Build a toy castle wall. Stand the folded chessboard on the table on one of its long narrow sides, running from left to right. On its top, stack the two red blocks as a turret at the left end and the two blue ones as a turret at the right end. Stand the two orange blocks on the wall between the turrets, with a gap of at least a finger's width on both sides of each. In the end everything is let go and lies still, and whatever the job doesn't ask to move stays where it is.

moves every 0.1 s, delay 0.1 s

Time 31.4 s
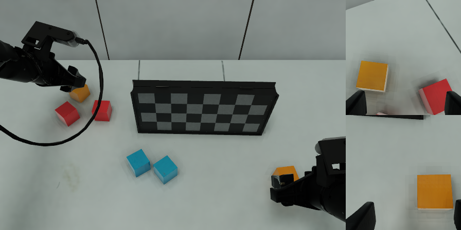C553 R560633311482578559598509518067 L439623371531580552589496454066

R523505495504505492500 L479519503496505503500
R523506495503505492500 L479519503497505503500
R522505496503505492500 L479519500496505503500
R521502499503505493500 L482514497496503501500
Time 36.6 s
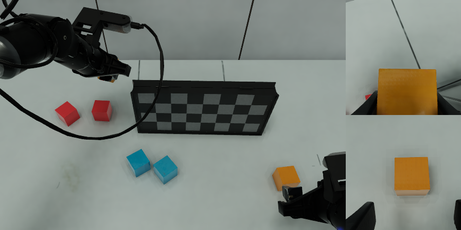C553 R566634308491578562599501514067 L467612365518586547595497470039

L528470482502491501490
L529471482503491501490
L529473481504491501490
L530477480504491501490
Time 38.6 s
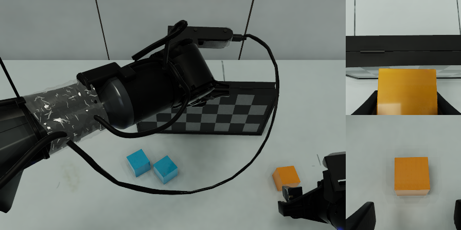C553 R566634308491578562599501514067 L505604342501584555600501497039

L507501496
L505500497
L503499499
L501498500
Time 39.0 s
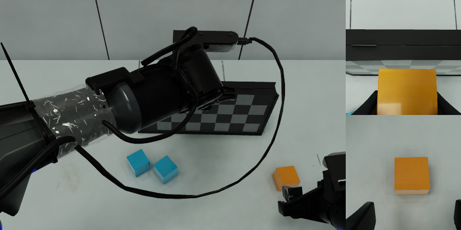C553 R566634308491578562599501514067 L507605341501584555600500498039

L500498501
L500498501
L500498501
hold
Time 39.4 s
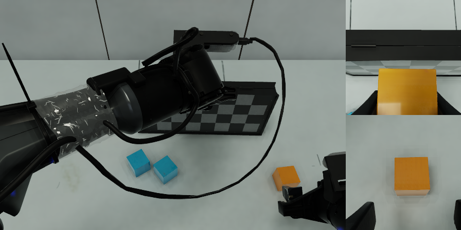C553 R566634308491578562599501514067 L507604342501583555600501498039

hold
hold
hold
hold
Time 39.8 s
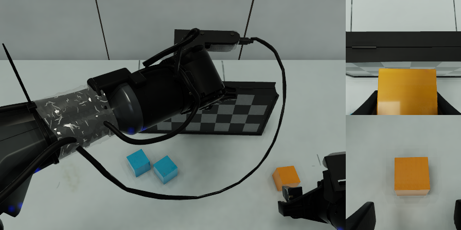C553 R566634308491578562599501514067 L507604342500583556600501498039

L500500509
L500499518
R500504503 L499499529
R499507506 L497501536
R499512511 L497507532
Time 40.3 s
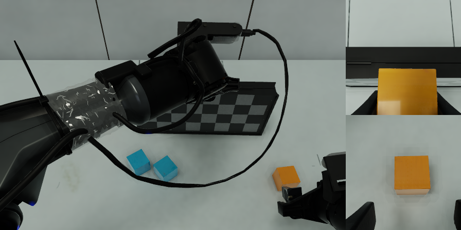C553 R565636308490579561599501514067 L508603349501582557600501498039

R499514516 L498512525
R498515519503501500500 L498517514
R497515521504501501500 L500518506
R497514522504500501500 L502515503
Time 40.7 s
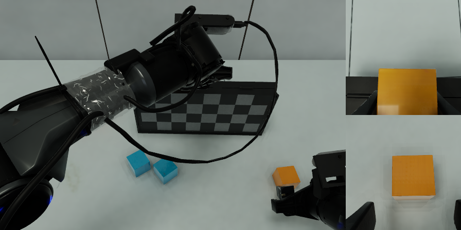C553 R565643312492580560599500513067 L507607356499583556600502499039

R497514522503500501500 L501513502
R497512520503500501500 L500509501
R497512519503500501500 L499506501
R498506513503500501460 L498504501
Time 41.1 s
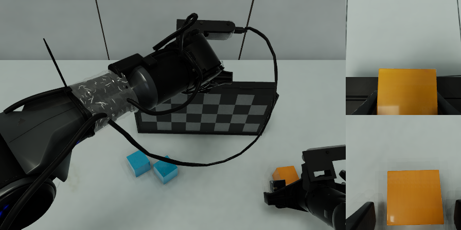C553 R564649318492580560599500513067 L507610356500583556600502498039

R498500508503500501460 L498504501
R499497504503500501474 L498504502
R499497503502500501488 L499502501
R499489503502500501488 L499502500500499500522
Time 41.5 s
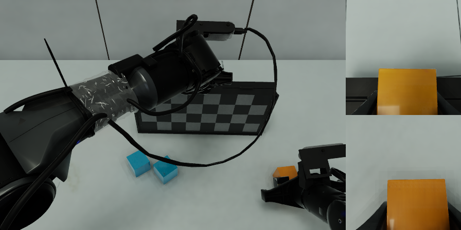C553 R564650319492579561599500513039 L507610356501583556600501497039

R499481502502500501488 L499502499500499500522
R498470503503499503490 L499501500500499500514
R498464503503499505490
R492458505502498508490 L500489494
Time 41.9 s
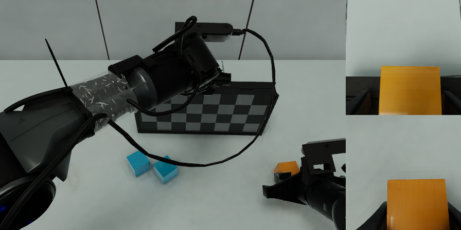C553 R564642320489577562599503513039 L507611356500583556600501498059

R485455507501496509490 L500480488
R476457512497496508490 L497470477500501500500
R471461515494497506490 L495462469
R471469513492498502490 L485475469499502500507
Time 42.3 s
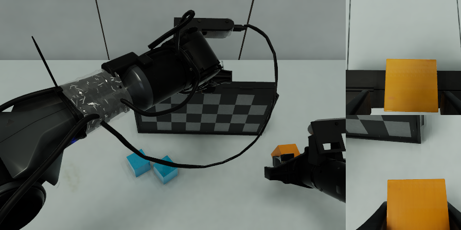C553 R557629324480577560598513517039 L506604351500583556600501498059

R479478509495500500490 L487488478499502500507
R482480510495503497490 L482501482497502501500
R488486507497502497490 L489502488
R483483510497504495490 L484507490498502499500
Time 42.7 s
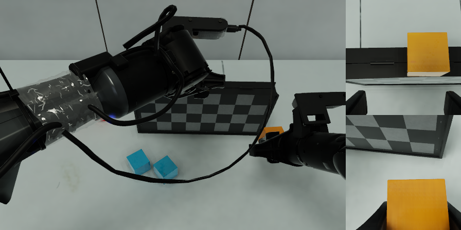C553 R549622328480581555598513515039 L501602345500584554600502496065

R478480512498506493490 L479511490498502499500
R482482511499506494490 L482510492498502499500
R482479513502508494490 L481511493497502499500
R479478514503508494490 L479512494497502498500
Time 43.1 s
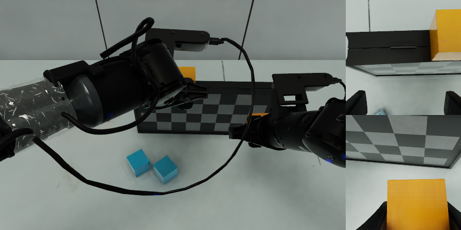C553 R542616332489583555599507510039 L493606342500585552600502496065

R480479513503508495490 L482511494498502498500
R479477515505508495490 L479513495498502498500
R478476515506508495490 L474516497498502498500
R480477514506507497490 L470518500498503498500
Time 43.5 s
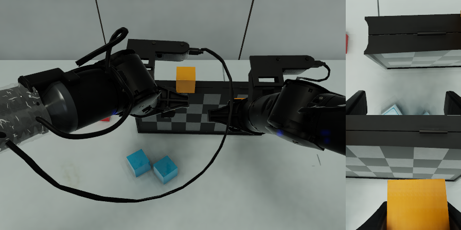C553 R533609337498581559600501502039 L486612340502587550600501494065

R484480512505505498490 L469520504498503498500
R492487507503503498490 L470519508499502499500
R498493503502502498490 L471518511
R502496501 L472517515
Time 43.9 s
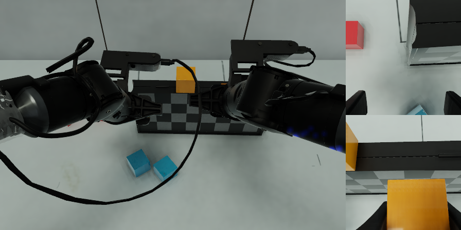C553 R529605340501579562600500498039 L472620343503588548600500493065

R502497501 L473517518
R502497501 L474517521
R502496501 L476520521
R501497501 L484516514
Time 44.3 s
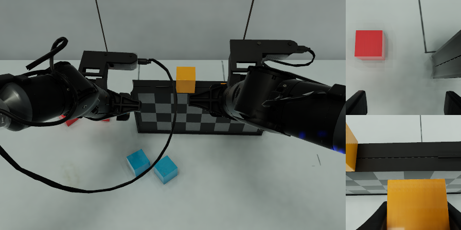C553 R529605340501578562600499498039 L464624349504587549600500493065

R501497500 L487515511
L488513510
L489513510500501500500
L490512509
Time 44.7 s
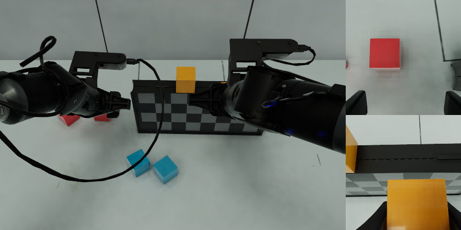C553 R529605340502578563600499498039 L459628353504587549600500493065

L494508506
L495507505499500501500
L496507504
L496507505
